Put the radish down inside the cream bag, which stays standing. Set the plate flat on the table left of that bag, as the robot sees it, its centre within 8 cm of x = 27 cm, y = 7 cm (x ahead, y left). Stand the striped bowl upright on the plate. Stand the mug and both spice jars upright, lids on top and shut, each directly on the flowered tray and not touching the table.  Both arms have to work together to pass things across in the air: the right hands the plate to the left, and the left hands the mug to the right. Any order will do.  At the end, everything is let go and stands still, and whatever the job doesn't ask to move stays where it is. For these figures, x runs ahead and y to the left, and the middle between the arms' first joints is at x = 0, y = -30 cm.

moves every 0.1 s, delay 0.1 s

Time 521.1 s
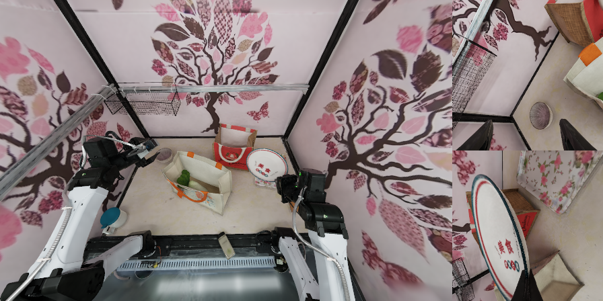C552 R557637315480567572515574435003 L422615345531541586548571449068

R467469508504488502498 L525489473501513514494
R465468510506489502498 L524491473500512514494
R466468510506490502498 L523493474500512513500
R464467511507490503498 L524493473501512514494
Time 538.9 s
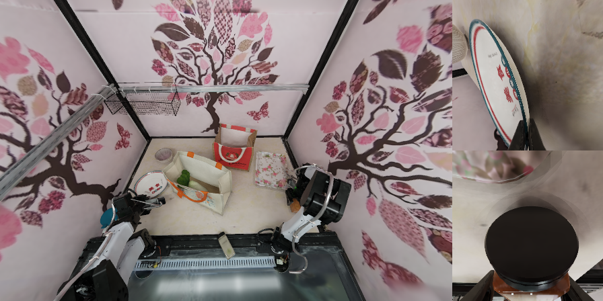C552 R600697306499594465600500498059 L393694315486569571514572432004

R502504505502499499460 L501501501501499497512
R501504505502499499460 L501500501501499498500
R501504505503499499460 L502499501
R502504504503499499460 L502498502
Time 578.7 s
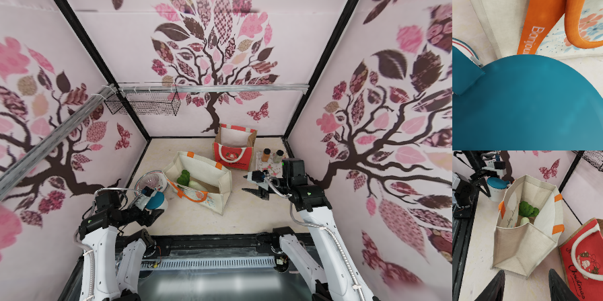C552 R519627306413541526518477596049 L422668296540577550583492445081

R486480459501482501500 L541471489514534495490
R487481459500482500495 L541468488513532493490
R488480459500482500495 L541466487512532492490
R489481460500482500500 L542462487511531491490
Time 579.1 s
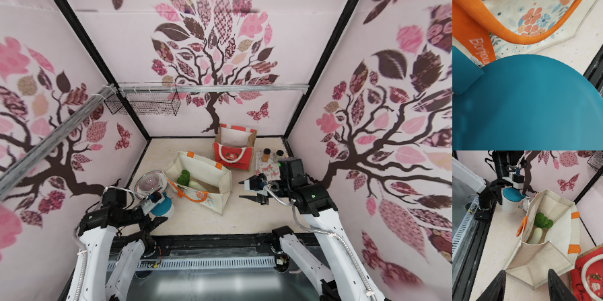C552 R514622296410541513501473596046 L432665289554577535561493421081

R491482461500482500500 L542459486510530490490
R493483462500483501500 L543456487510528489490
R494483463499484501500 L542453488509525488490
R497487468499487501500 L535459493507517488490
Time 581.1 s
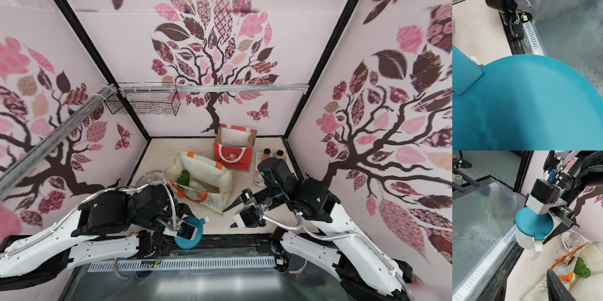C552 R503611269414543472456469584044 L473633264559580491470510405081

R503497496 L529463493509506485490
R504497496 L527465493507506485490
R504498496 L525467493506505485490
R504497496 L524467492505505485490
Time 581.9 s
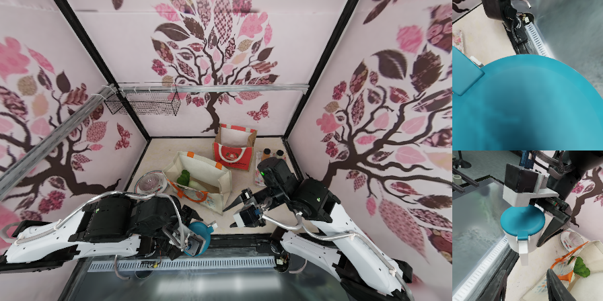C552 R503611269414543472457469585044 L479629261557582499463524410081

R504498496 L519470492501504485490
R504497496 L517471494500504485490
R504497495 L516472493499504485490
R504497495 L516472493498504485490
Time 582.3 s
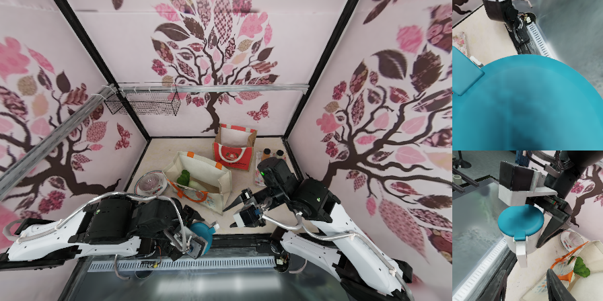C552 R503611269414543472457469585044 L480628261557582501462527411081

R504497495 L516472492498504485490
R504498496 L516472492498504485490
R504498496 L516472492498504485490
R504498496 L516472492498504485490
R504497495 L516472492498504485490
R504498495 L516473492498504486490
R503498496 L513477493498504488490
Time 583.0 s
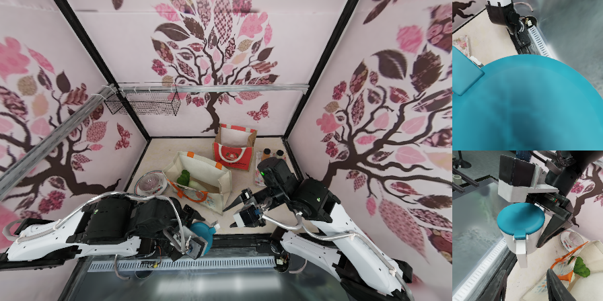C552 R503611269414543472457469585044 L481626261560580500462528412081

R503498496 L510483495499503491490
R503498497 L507488497499502493490
R503498496 L507490498500501493490
R503498496 L507490498500501493490
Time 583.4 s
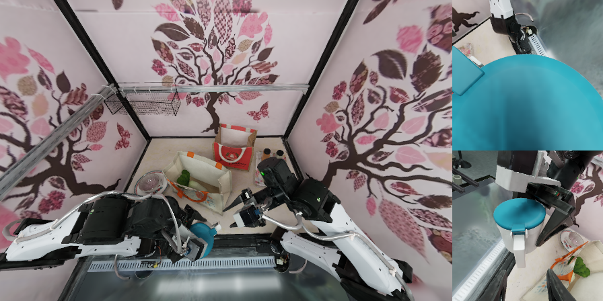C552 R503611269414543472457469585044 L482624260563578498462528412081

R503498496 L506490498500501494490
R503498497 L506491499500501494490
R503499497 L506492499500501495490
R503499497 L506492499500501495490
R503499496 L506492499500501495490
R502499496 L506492499500501495490
R502499496 L506492499500501495490
R502499497 L505492499500501495490
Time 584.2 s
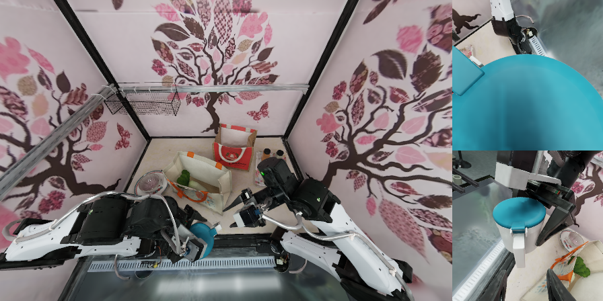C552 R503611269414543472457469585044 L483623260564577498462529412081

R502499497 L504494499500501496490
R502499497 L502496499
R502499497 L501497499
R503499497 L501498499
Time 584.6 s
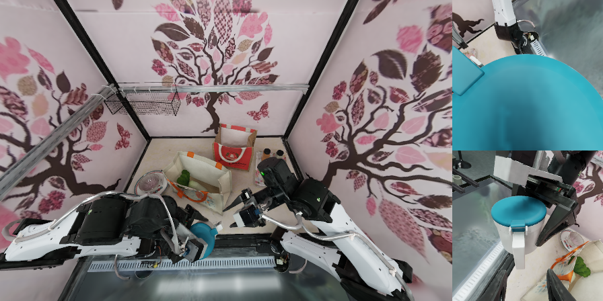C552 R503611269414543472457469585044 L484622260566575498463530412081

R502499497
R502499497
R500500494499497501500 L500500500500500500490
R497502491500494501500 L499501500
R492505489500492502500
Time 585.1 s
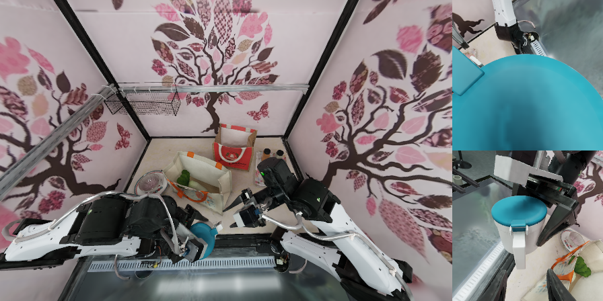C552 R503611269415543471456470585044 L484622260566575498463530412081

R487508488500492502500
R484509491500495502500
R483507494
R484505498
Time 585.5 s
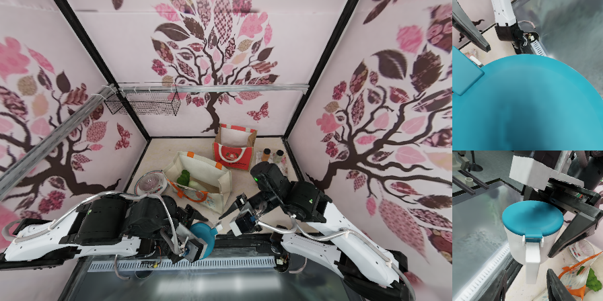C552 R500614264417543464449470581044 L484622260566575498463530412081

R485503500502503502500
R488502501502503502500 L500502500
R490501501501503502500 L500503500
R494500502501502502460 L500503500
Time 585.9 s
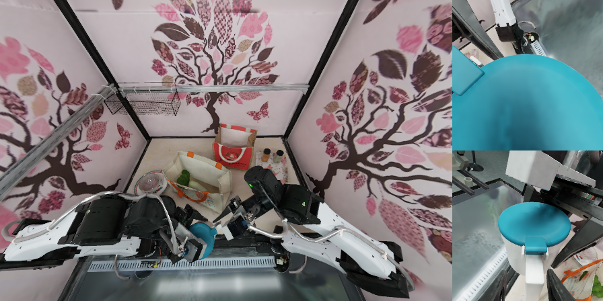C552 R496616263417543464449470581044 L484621260567575498463531412081

R496500502501502502460 L500503500
R498499502501501502476 L500503500
R499500500501501501487 L500503502
R499500500501501501487 L500502502
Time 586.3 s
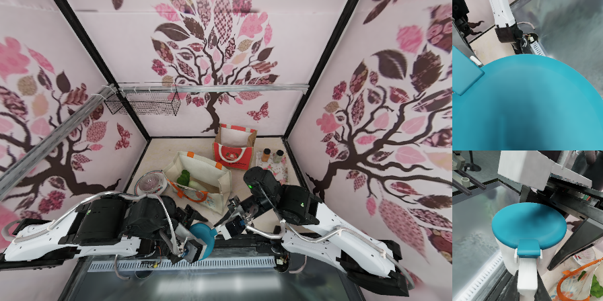C552 R495616263417542465450470581014 L484622259567574497462530412081

R499500501501501501487 L500502502
L500502501500499502516
L500502501500499502516
L500502502500499502514
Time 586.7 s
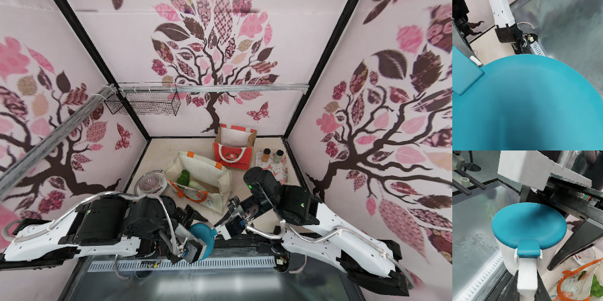C552 R495616263417543465450470581014 L484621259567574497462530413088

L500503502
R499498499 L500502502
R500497499 L499503502
R500496499 L491493502
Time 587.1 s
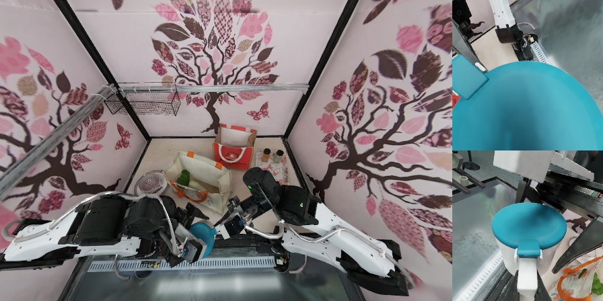C552 R495617264417543466451470582014 L484621259567574497462531413095

R500496499 L482484503
R505497502 L477479502
R510497505 L474481502500500504500
R517498506 L475490500500501506500
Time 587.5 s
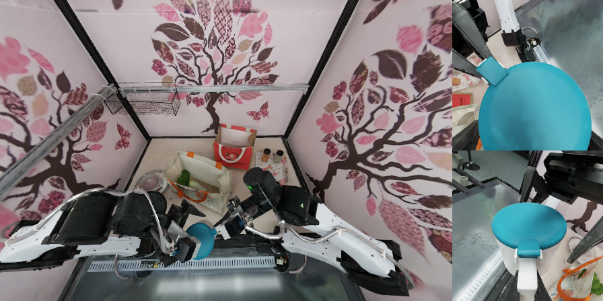C552 R495617264416543466452470582014 L481615260570572498464532412095

R523499505499498501490 L477494500499501506500
R526499498491498500490 L481500499499501507500
R528499491483500500490 L484501499499501507500
R527497489478503501490 L487502499499501506500
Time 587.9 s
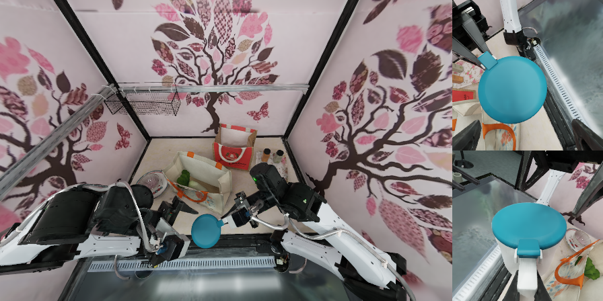C552 R500618269415544470456473586014 L477610260569572498464532412095

R525498489475506502490 L489503499499500506500
R522499496476510502490 L491505500499500506500
R519499502477514502490 L492505500500500505500
R516496509481517503490 L493504500500500505500
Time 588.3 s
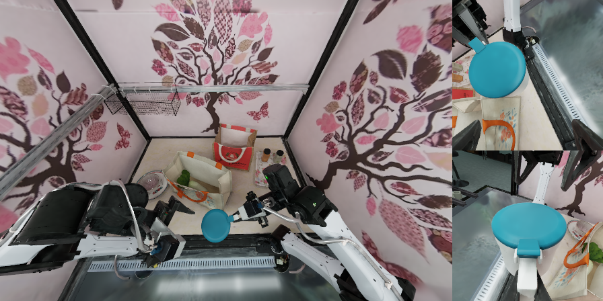C552 R508619271411538475469488594014 L475609260569572498464532412095

R514495514485519504490 L494504500500500505500
R513493519489521504490 L494504500500500505500
R512491523492522504490 L494504501500500505500
R512491529494522504490 L495505501500500505500
